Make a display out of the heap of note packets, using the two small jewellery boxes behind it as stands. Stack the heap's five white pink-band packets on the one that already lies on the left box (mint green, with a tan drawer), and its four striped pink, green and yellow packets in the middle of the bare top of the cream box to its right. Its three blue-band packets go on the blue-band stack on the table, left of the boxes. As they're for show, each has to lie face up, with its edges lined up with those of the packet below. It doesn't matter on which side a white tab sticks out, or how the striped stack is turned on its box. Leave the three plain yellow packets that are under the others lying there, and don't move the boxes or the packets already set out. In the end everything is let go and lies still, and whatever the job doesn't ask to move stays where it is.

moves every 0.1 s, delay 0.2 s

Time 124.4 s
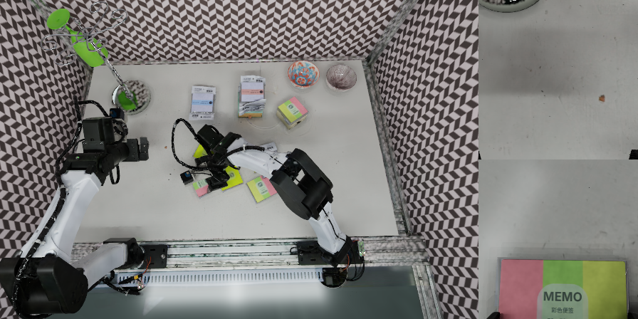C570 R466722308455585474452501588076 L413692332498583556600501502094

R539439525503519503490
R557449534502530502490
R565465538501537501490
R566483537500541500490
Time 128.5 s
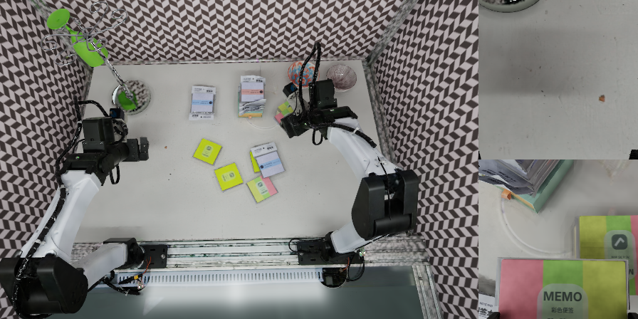C570 R540698357470584545583500556076 L413692332498583556600501502094

R510519531497496500490
R507523525497496499490
R502525514497496499490
R500527506497497500490
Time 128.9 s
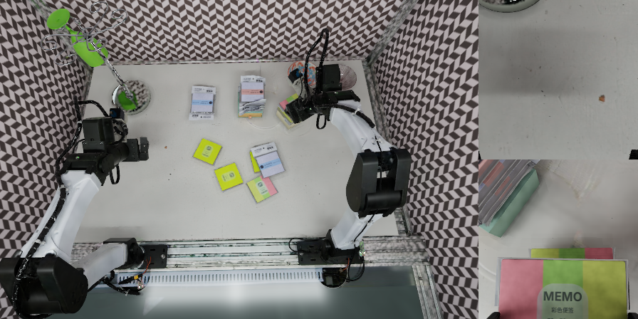C570 R545700371470584545583500556076 L413692332498583556600501502094

R499523502
R499522502
R499521500
R498520499
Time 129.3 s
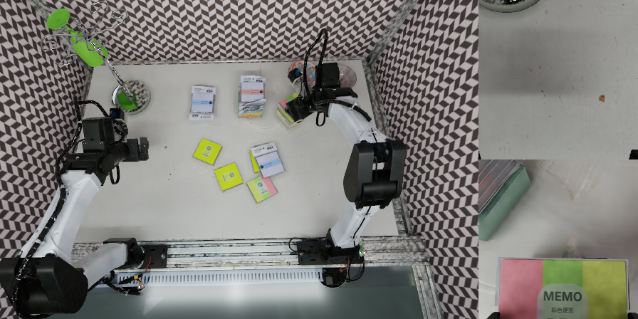C570 R545704374469584544582500557076 L413692332498583556600501502094

R499519498
R499517498
R499517498
R499517498497499500490
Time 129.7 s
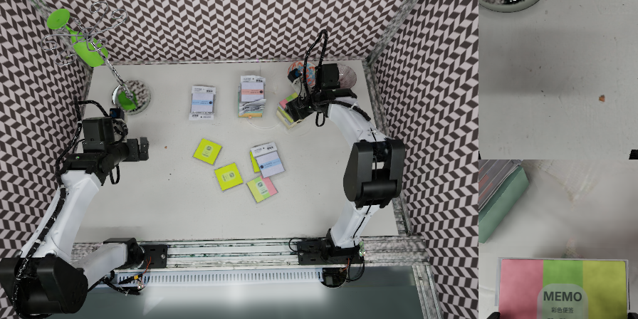C570 R545704374469584545582500557076 L413692332498583556600501502094

R499516497
R499510497
R499503499
hold
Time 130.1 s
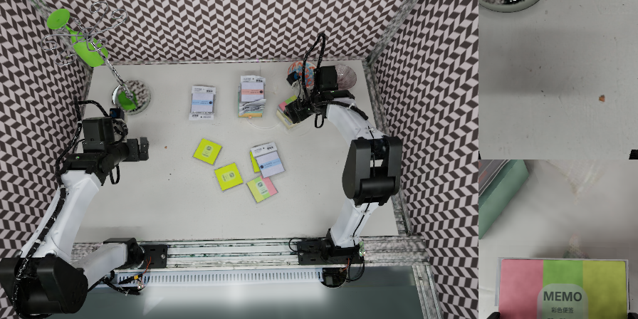C570 R545708374469585542582501558076 L413692332498583556600501502094

hold
R499500500500499500519
R500500500500499500519
R500500500500500500514
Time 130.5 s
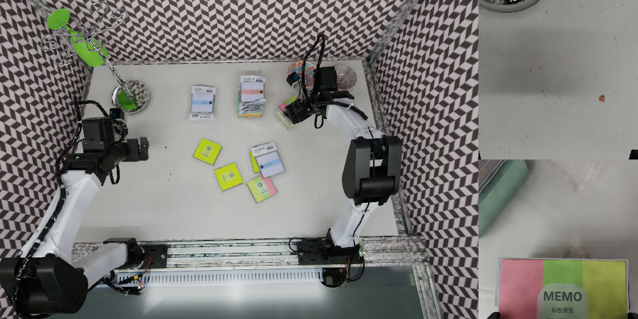C570 R545709374469585542581501558078 L413692332498583556600501502094

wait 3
R501493498
R502485497
R503467492
R503448488
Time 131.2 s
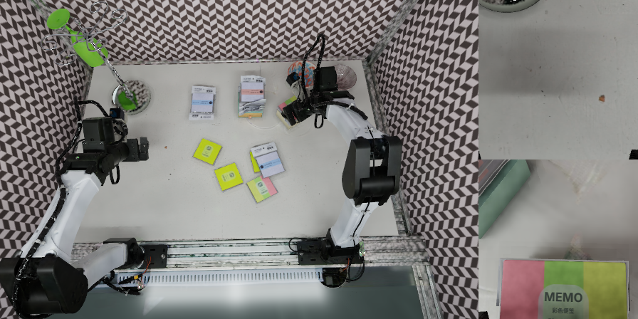C570 R545709373468585542581501559094 L413692332498583556600501502094

R498447470505502501500
R492452453509504503500
R486473438510506505500
R482490441512509506500
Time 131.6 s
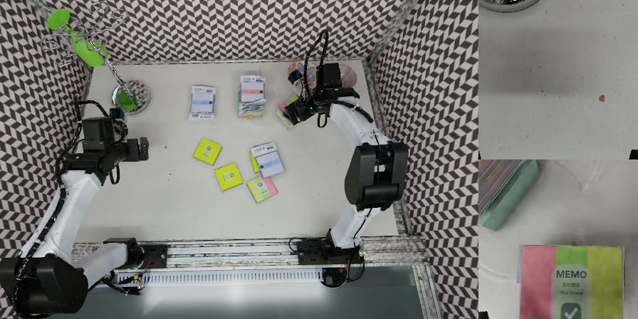C570 R546701368468585542581502558094 L413692332498583556600501502094

R479499447514511507500
R481498452517513507500
R483493456520514508500
R484489459521515508500
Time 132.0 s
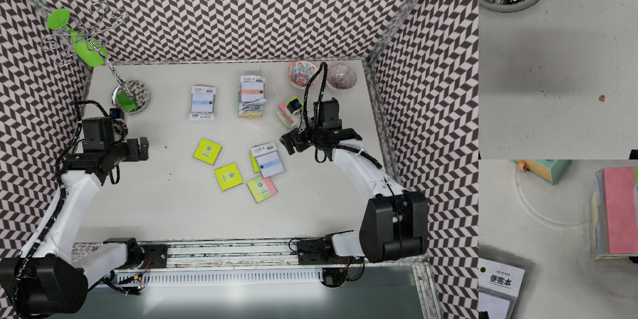C570 R540703342466582547584503555094 L413692332498583556600501502094

R485490461521516508500
R486491462520517508500
R491492468518517508500
R496491475515517508500
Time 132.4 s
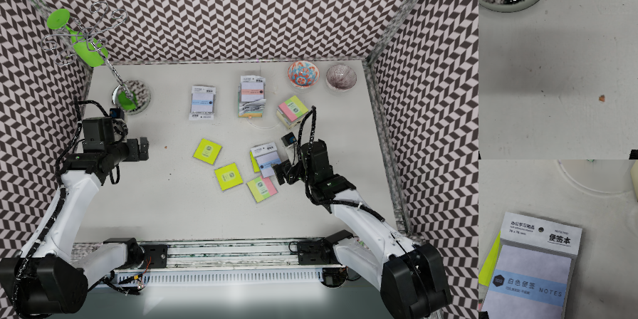C570 R533706322465572560586500550094 L413692332498583556600501502094

R501490486513517507500
R503491490511516506500
R506491496509515505500
R507491499508513504500
